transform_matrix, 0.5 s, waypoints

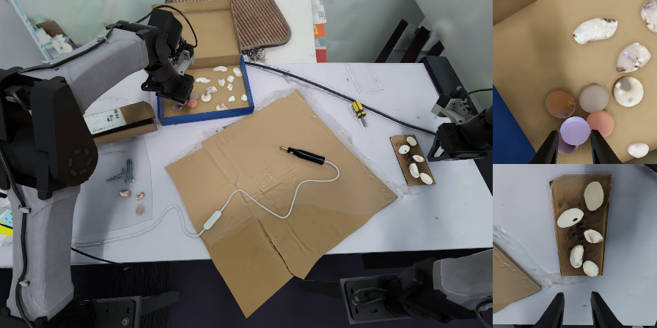R 277 -470 90, 1 0 -100, -4 -100 0, 28. L 531 140 32, 30 -9 -95, -39 -92 -3, 33. Camera 61 7 564, 42 -6 -90, -7 -100 3
right matrix: 0.999 -0.039 0.009 0.277 -0.039 -0.999 -0.004 -0.470 0.009 0.004 -1.000 0.090; gripper: 0.028
left matrix: 0.872 -0.389 0.298 0.531 -0.380 -0.921 -0.091 0.140 0.309 -0.034 -0.950 0.032; gripper: 0.033

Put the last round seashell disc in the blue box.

right matrix: 0.999 -0.039 0.004 0.277 -0.039 -0.999 -0.006 -0.469 0.004 0.006 -1.000 0.089
left matrix: 0.860 -0.396 0.322 0.538 -0.384 -0.918 -0.104 0.136 0.336 -0.034 -0.941 0.034; gripper: 0.038
